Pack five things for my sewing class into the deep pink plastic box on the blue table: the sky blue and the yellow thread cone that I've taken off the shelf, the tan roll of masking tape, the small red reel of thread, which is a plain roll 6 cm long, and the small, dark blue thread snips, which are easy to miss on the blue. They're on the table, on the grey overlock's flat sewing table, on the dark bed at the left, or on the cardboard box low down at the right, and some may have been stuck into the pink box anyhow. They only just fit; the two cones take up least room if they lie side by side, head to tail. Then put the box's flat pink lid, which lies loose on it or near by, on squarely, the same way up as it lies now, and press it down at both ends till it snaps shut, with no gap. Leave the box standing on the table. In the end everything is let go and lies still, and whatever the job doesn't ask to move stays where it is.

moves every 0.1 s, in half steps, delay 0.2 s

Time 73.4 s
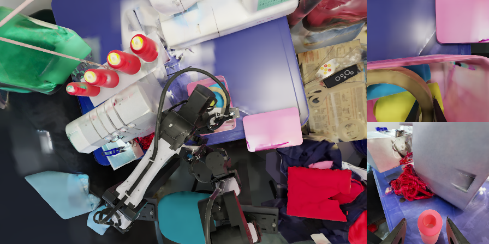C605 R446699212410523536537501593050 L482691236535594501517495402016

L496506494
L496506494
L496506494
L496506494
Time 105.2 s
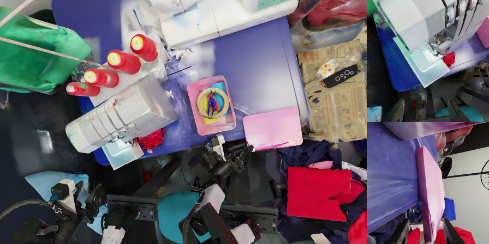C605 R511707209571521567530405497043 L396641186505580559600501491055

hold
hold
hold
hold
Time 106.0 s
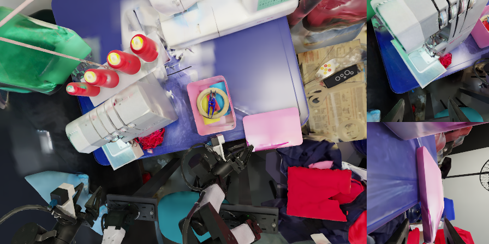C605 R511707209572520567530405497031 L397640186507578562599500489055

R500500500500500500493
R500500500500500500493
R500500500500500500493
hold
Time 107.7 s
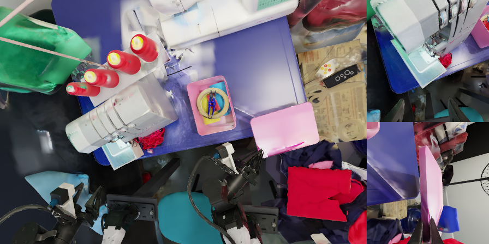C605 R519677211556527578542409501008 L397640186507579561599500489055

R452454535495428484493
R441458536497426486493
R433460538497424492493
R425450541500422496493
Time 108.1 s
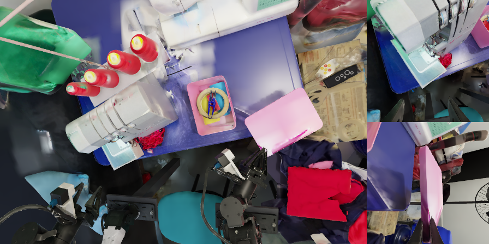C605 R519670215539526588535407512008 L397640186507579561599500489055

R419442539504422500493
R415442534506422500493
R414452526504422500493
R414460520504422498493
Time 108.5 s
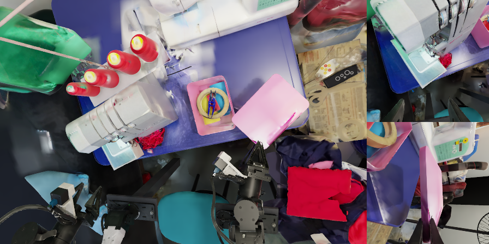C605 R513665221510529595527407525007 L397640186507579561599500489055

R415466516504424496493
R415466512506424496493
R417474510506424496493
R421478507508426497493
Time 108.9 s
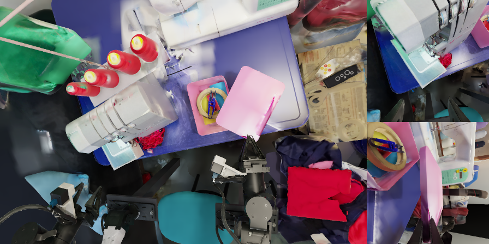C605 R506663225482531593517408534007 L397640186507579561599500489055

R436478500510442499493
R442476496512446501493
R448474498514448501493
R452476501514450503493
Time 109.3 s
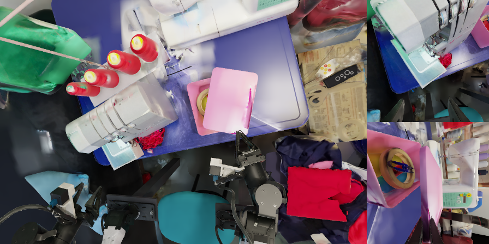C605 R500664227462533586507408539007 L397640186507579561599500489055

R458476495514460503493
R462478491514462503493
R466480492514462505493
R468486494514462505493
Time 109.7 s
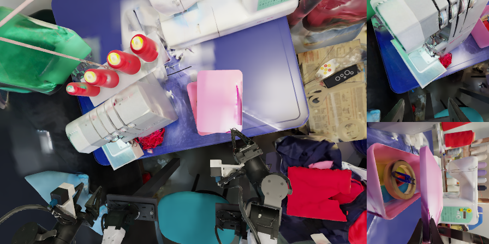C605 R496665228448531579501407537007 L397640186507579561599500489055

R468486492514460505493
R471482490512468505493
R475476488512474505493
R479472489512480505493
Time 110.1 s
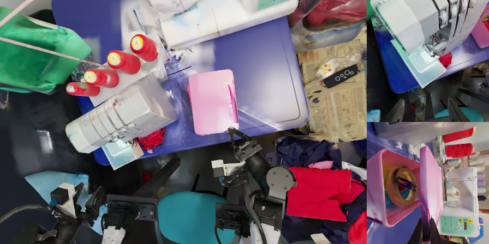C605 R494667228437529572498407536007 L397640186507579561599500489055

R483474491510484505493
R484476493508486503493
R486476493508488503493
R488480493506490502493
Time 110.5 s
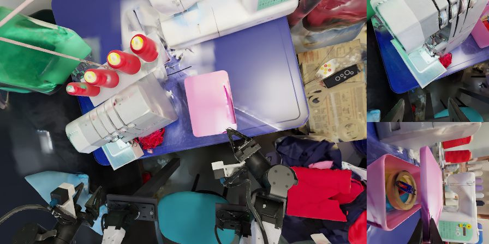C605 R493666228435527571497406534007 L397640186507579561599500489055

R490490493504494502493
R494492496
R498494498
R498496498
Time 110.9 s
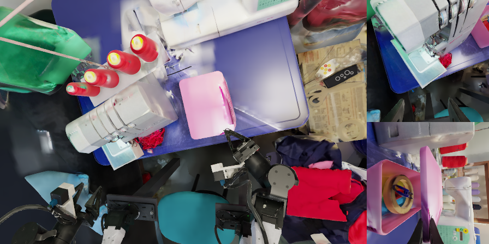C605 R492664227431525568496405531007 L397640186507579561599500489055

hold
hold
hold
hold
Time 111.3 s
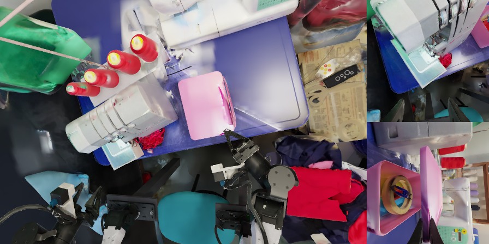C605 R491663227431524568496405530007 L397640186507579561599500489055

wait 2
R506520500494500500493
R510534499492500499493
R510544499490500499493
R510548497488498499493
R506548494490498499493
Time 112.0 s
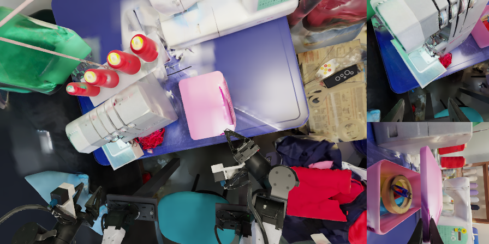C605 R492664227431525568496405531007 L397640186507579561599500489055

R503544492492496499493
R501544490492496499493
R499544490494498500493
R499542490494498500493
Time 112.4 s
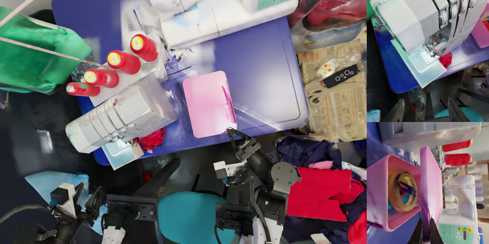C605 R493668228432527568496406533007 L397640186507579561599500489055

R499544490492498499493
R501538492492498499493
R499532492494498500493
R499528492494498502493
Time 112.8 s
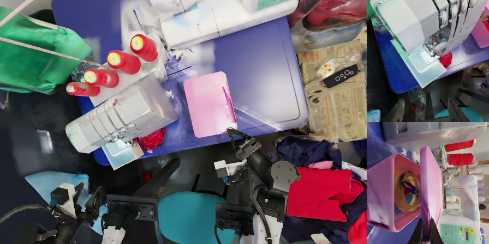C605 R493670228432527568495406533007 L397640186507579561599500489055

R499528490492498501493
R499528490492498501493
R499526490492498501493
R499522492494498502493
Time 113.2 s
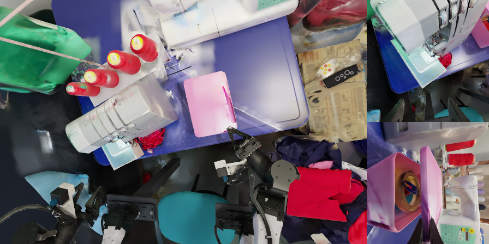C605 R493671228432527568495406532007 L397640186507579561599500489055

R500514494
R500506496
hold
hold
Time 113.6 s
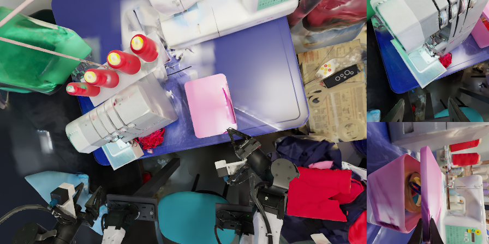C605 R493674227431528567496407535007 L397640186507579561599500489055

hold
hold
R500508500
R498514502502502498493
R498520502
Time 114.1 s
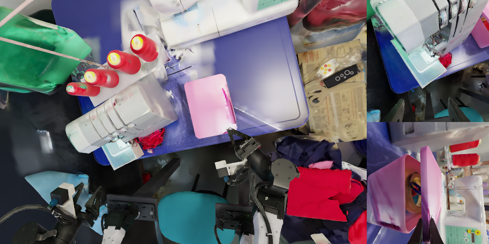C605 R493674227431528566496406535007 L397640186507579561599500489055

R498514502
R500514502
R500514504
R500518504
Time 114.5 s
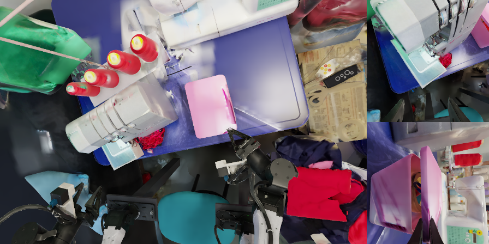C605 R493676226431528567495406534007 L397640186507579561599500489055

R502516504
R502510502
R500508502
R500508500
